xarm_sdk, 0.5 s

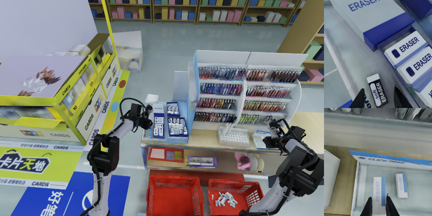R 423 -600 60, 63 -4 -78, -2 -100 4, 16. L 561 123 66, 50 -45 -74, -59 -80 9, 35. Camera -62 42 892, 68 -1 -74, -1 -100 0
right.set_servo_cartesian([422.9, -600.5, 60.4, 176.8, -39.0, 1.1])
right.set_gripper_position(149)
left.set_servo_cartesian([561.4, 123.1, 66.3, 173.0, -41.5, -31.8])
left.set_gripper_position(329)

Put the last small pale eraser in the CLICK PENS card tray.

right.set_servo_cartesian([427.3, -598.2, 44.5, 178.5, -39.6, 1.4])
right.set_gripper_position(8)
left.set_servo_cartesian([561.4, 123.1, 66.3, 172.9, -41.6, -31.8])
left.set_gripper_position(315)
